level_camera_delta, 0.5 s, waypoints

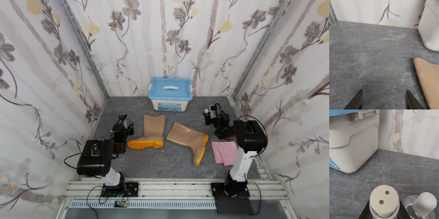R 308 794 621, -32 28 91, 95 1 33, 32. L -262 790 525, 0 39 92, 100 -9 4, 55. Camera 882, -1 77 64, 100 1 0

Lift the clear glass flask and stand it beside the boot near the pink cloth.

R500498500500500500492 L500500500500500500489
